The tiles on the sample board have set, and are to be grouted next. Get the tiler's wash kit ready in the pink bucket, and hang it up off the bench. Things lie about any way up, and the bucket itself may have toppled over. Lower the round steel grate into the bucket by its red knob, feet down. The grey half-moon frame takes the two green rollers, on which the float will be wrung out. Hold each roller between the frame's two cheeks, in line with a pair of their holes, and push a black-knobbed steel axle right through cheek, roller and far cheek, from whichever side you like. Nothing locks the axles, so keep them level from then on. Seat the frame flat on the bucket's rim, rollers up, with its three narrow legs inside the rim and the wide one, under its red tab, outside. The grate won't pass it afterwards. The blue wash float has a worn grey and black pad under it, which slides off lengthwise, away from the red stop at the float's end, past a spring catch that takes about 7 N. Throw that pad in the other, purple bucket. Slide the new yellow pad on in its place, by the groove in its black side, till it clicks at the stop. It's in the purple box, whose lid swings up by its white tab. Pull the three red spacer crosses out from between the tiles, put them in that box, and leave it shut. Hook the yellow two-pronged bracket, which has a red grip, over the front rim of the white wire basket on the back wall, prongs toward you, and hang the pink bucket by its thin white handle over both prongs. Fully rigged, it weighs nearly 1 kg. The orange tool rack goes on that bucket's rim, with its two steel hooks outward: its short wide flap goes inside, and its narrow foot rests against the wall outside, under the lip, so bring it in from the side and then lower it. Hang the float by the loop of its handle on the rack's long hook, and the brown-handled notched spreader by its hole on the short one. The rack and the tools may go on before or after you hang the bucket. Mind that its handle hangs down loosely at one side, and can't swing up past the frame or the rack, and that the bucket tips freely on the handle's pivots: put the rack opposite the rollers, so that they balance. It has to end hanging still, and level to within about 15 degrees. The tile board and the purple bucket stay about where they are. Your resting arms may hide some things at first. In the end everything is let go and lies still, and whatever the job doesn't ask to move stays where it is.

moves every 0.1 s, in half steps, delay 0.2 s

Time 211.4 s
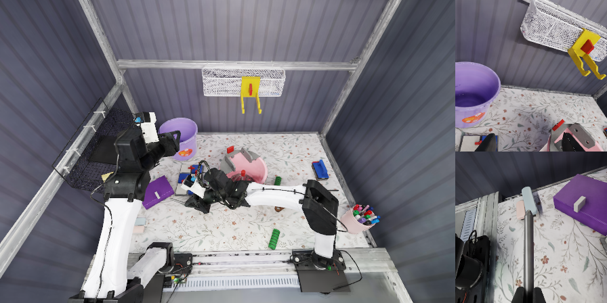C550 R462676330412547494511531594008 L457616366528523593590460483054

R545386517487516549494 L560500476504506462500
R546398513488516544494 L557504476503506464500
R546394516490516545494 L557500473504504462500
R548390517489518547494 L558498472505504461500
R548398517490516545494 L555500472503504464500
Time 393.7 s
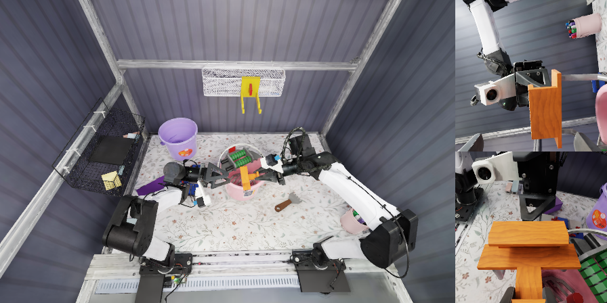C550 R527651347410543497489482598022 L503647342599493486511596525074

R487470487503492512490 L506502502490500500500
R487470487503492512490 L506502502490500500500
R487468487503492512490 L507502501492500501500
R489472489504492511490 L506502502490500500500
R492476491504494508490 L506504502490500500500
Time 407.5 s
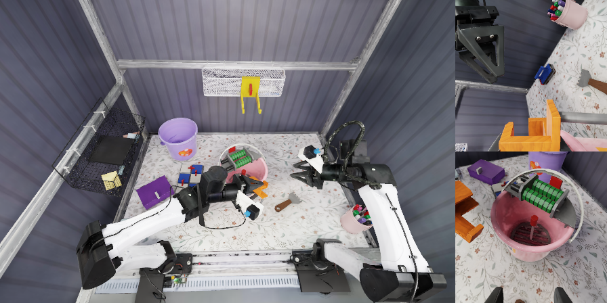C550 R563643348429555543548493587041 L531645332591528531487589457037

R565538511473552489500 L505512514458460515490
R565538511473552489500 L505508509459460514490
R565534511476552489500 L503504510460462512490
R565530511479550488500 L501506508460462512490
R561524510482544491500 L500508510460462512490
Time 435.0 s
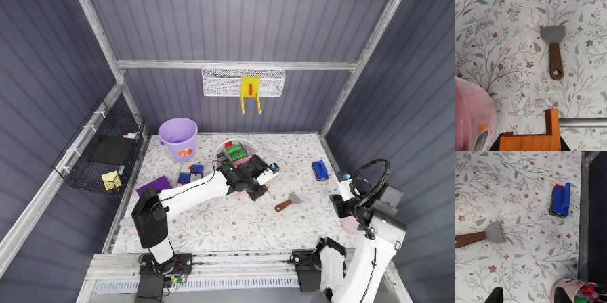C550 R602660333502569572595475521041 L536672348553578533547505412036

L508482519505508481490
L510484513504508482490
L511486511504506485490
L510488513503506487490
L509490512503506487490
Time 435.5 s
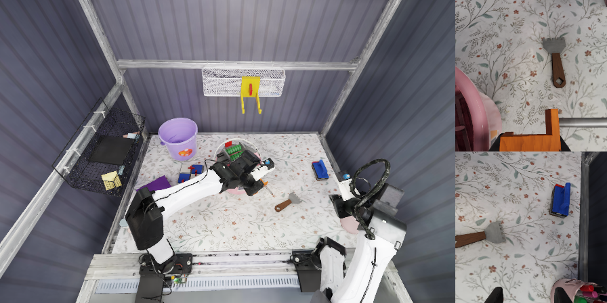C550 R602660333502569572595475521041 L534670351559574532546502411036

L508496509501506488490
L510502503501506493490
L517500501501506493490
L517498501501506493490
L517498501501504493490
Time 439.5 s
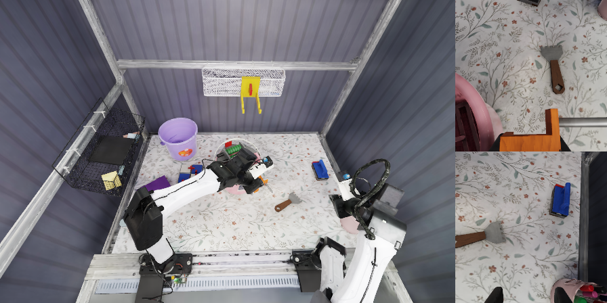C550 R602660333502569572595475521041 L535669353563571531543501410036

L486500525498504503490
L489496524
L493492515
L493494512
L493494512
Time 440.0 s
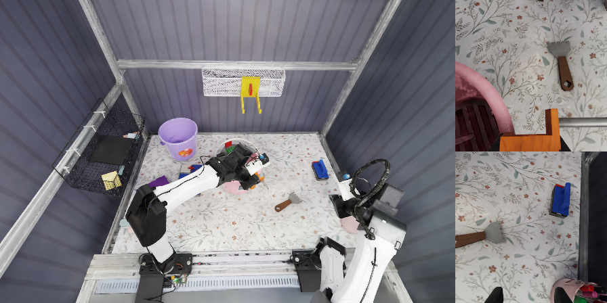C550 R602660333502569572595475521041 L532671358563572530542501409036

L492494517
L491494518
L491494518
L493494512
L494494511
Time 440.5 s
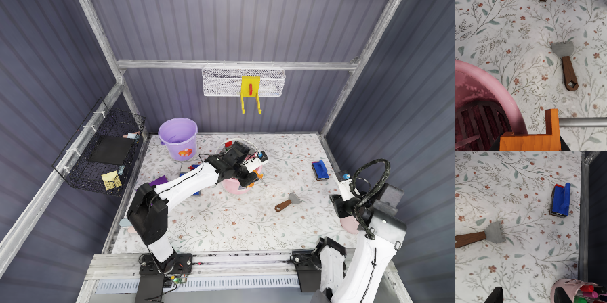C550 R602660333502569572595475521041 L531671360563572530542501409036

L498494506
L498496503
L498496503
L498496503
L498496503
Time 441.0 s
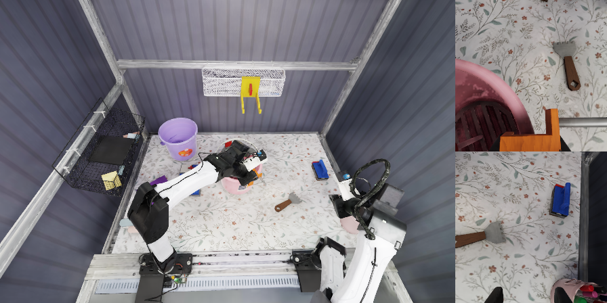C550 R602660333502569572595475521041 L531671361563572529541501409036

L498496503
L498496503
L498496503
L498498503
hold
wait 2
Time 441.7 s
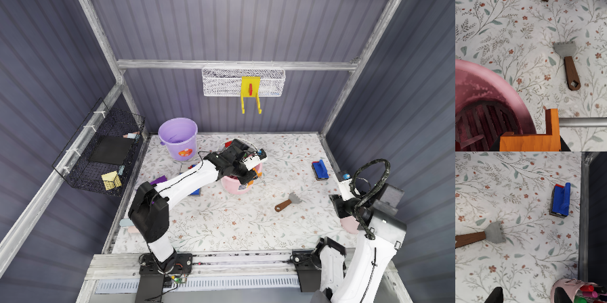C550 R602660333502569572595475521041 L530670362563572529541500409036

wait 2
L501502498
L501504498502502501490
L502512497500500503490
L504520498
L504528498
L501534498499498504490
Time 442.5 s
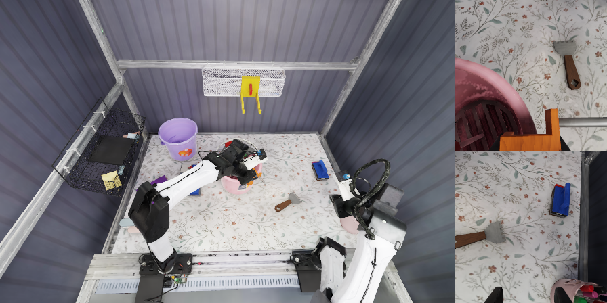C550 R602660333502569572595475521041 L530671362563573528541500409036

L501532498
L500532500
L500530503
L500528503
L500528503
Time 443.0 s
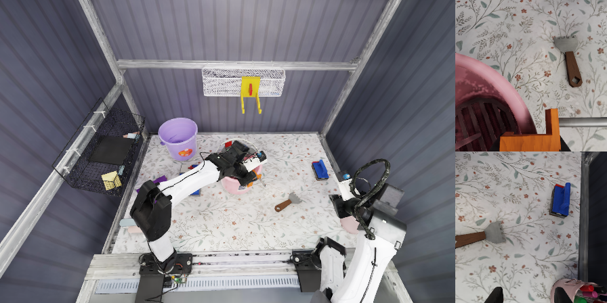C550 R602660333502569572595475521041 L530674362562574527541500409036

L500530503502496501490
L499528502
L500524503
L500518503
L500514503
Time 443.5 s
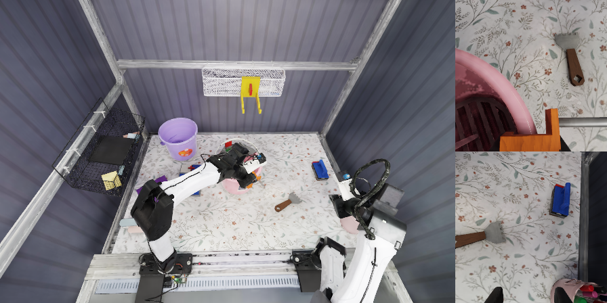C550 R602660333502569572595475521041 L530677362561574527541499409036

L499514502
L499514502
L497514500
L497516500
L497516500
L497516500
L498514499
L498514499
L499510502
L499506502
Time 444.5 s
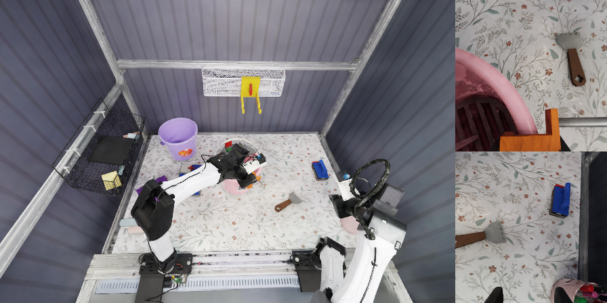C550 R602660333502569572595475521041 L530678362561574528541500409036

L499506502
L499506502
L499508502
L499508502
L499508502
L499508502
L499508502
L499506502
L498506499
L498506499
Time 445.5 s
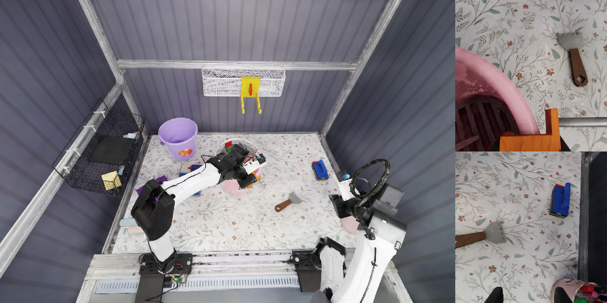C550 R602660333502569572595475521041 L530678363561574529542501409036

L498506499
L497506498
L498506496
L498506499
L498506496
L497506498
L497506498
L498506496
L498506496
L497506498
L497506498
L497506498
L498506496
L498506496
L498506496
L497506498499498502514
L498506496499498502514
L498506496499498502513
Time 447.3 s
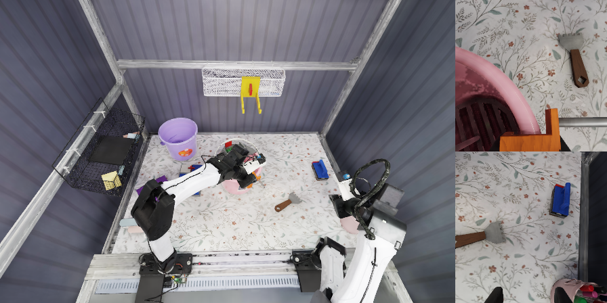C550 R602660333502569572595475521041 L530678363562573529542501409037

L500502497
hold
L501498496
L501500496
L501500496
L502498497
L502496497
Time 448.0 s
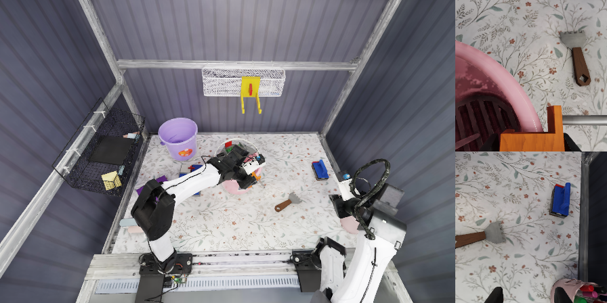C550 R602660333502569572595475521041 L530680363560574530543501410049

L502496497
L502496497
L502496497
L502496497
L502496497
L502496497
L502496497
L501496498
L500496500
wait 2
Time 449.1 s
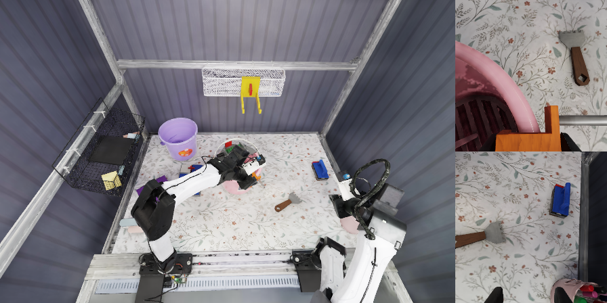C550 R602660333502569572595475521041 L530680362560574529543500410049

R496502502498496496510 L494486501
R491504505497490495510 L488474499504500498500
R484508510493482489506 L482464496
R483512515491478485500 L475454493
R481520518488474480500 L467446490
R484524518484472475500 L465442486
R485528516484470472500 L466442488
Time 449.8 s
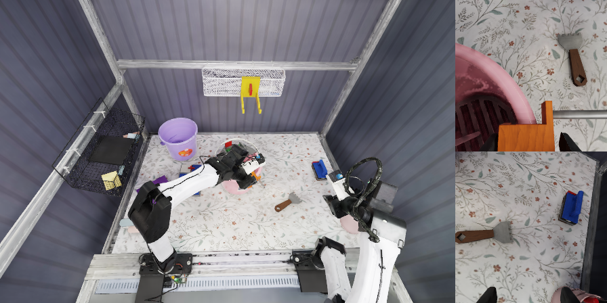C550 R597660334495571570590472534051 L529676361561573530543501410049

R488532516482470471500 L469442491
R490532513483468469500 L475454493
R489532511483466469500 L481466492
R490532510483464469500 L485484493497502500500
R488532509482462468500 L488494496496502502500
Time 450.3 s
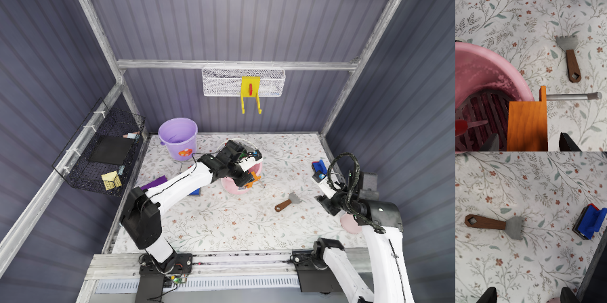C550 R590665337489579560574466559051 L525668360561573531544502410049

R489532507483462469500 L491492498
R489528507485460468500 L491490498
R492526507486460469500 L493488499
R492524507486458469500 L494488501
R492524507486458469500 L494488501
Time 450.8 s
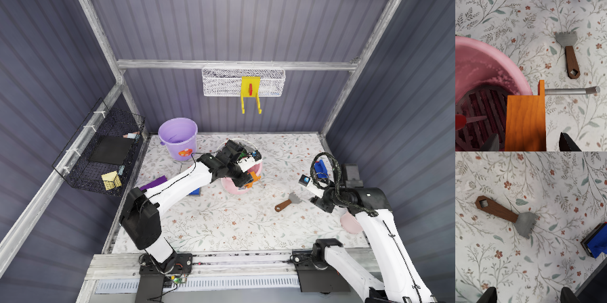C550 R586671339488587547550464579051 L524669359560574530544501410049

R491524505486456469500 L494486501
R491528505486456469500 L494486501
R492528507486456469500 L493486502
R492528507486456469500 L493486502
R490528510488456470500 L494486501
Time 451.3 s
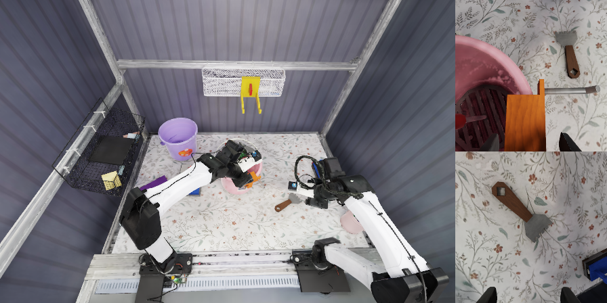C550 R582678340491594533519469593051 L524669359560575530544501410049

R489530511486454469500 L496486502
R489532511486454469500 L496486502
R486534512485454470500 L496486502
R483536512485456470500 L496486502
R482538514485456470500 L496486502
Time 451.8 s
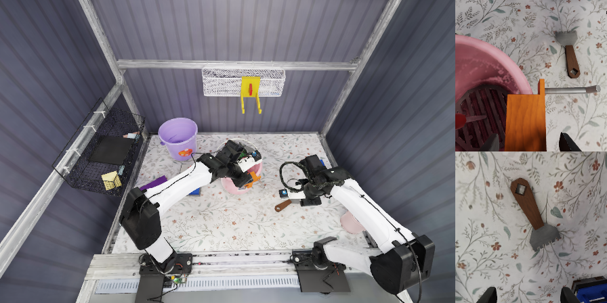C550 R578685342498598521487479597051 L524669359560575530544501410049

R479540514487458472500 L496488502
R478540516488460473500 L497492500
R476540514489464476500 L498496499
R486526512492474481500
R494526508495482483500
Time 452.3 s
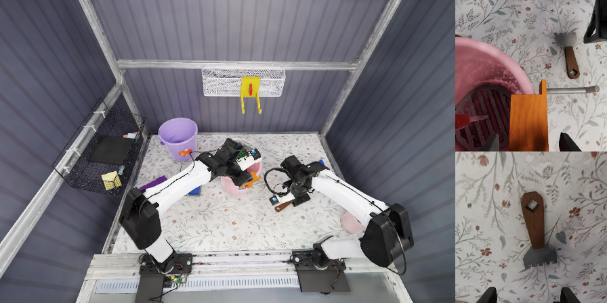C550 R571694345507599512460492591051 L523668359560574529543501410049

R501524506495486486500
R500528503494488485500
R506526499493490487500
R509524495494494488500
R515522494496496489500
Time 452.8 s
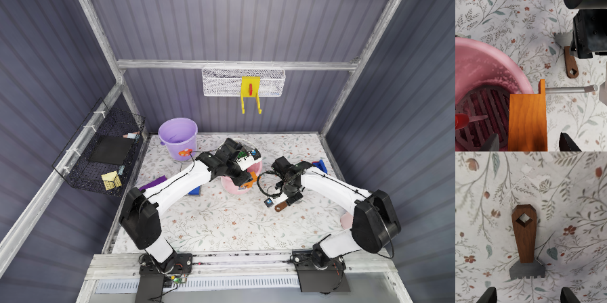C550 R567699348510599511450495587051 L523668359560574529543500410049

R517524491494496488500
R521530486491496488500
R521528483491496488500
R521528483491498488500
R521526483491498488500
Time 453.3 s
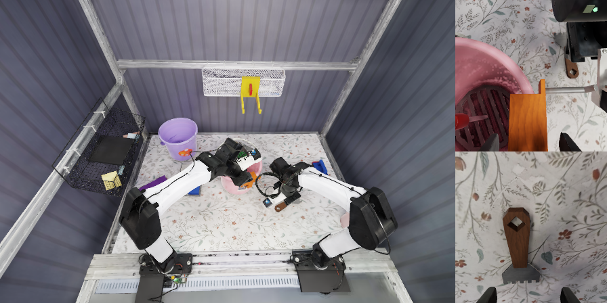C550 R566701350510599513449494586051 L523668359560574529543500410049

R521524483491498488500
R522520482491498488500
R522516482491498488500
R522514482491498488500
R520514480491498488500
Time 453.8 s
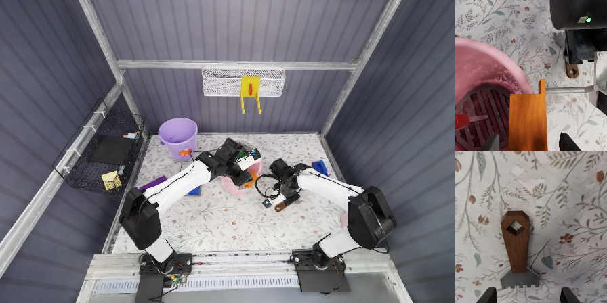C550 R566703350510599513449494586051 L523668359560574529543500410049

R520514480490498487500
R519512482490498490500
R518510484492498491500
R516508482492498491500
R515508484492498491500
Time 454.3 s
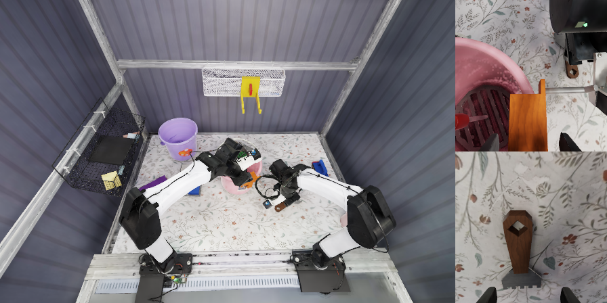C550 R567704350511599513448495585051 L523668359560574529543500410049

R515508484492500491500
R515508484492500491500
R515508484492500491500
R515508484492500491500
R515506484492500491500
R514506485492500494500
R510504487495500496500
R507502491
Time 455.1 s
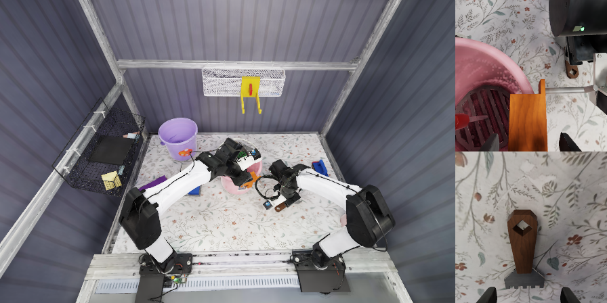C550 R568704349513599511448498585051 L523667359560574529543501410049

R507502491
R506502492
R506502492
R506502492
R506502492
R506500492
R505500494
R502498497
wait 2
